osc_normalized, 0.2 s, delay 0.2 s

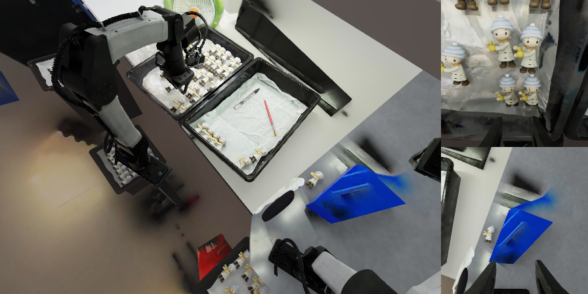R 272 -352 314, 46 1 -89, 0 -100 -1, 43. L 275 317 130, -2 0 -100, -19 -98 0, 32. Camera -84 -76 715, 37 23 -90, 53 -85 0

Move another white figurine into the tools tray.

[0.000, 0.000, 0.000, 0.000, 0.000, 0.000, 0.10, -0.020, -0.327, -0.055, -0.037, -0.039, -0.012, 0.01]
